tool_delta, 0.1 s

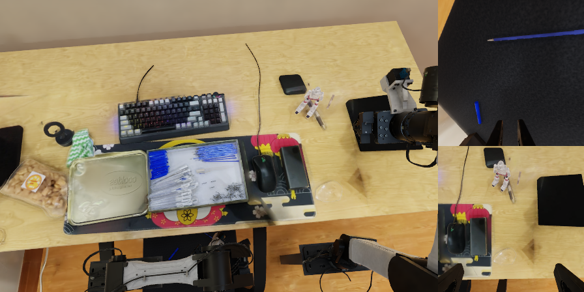R 361 577 295, -3 88 47, 100 -1 7, 95. L -88 1152 30, -27 93 25, 73 36 -58, 17. Camera 1214, -1 92 39, 100 1 0

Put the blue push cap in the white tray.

R500500500 L494480529499505486501
